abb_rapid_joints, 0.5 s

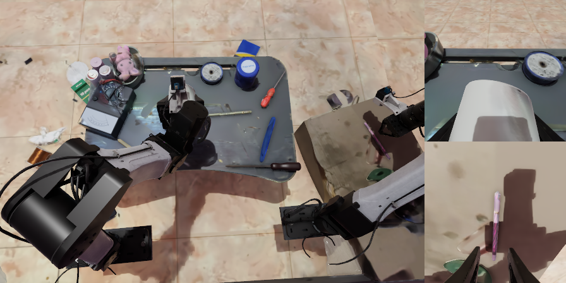R joints -50 130 81 -41 1 -72, 243 -586 196, -2 0 -100, 35 -94 -1, 33. L joints -42 107 40 28 -34 -24, 368 60 305, 86 -4 -51, -6 -100 -1, 74. Camera 64 30 966, 25 -6 -97, -12 -99 3
T_ROB_R: MoveAbsJ [-50.0,130.4,80.7,-41.0,0.7,-72.2], vmax, fine, tool0;
T_ROB_R: g_MoveTo 32.6;
T_ROB_L: MoveAbsJ [-41.6,106.5,39.9,28.2,-33.6,-23.6], vmax, fine, tool0;
T_ROB_L: g_MoveTo 74.5;

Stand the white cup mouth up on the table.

T_ROB_R: g_MoveTo 32.3;
T_ROB_L: MoveAbsJ [-37.0,102.5,61.5,-19.7,-19.9,-39.5], vmax, fine, tool0;
T_ROB_L: g_MoveTo 63.9;
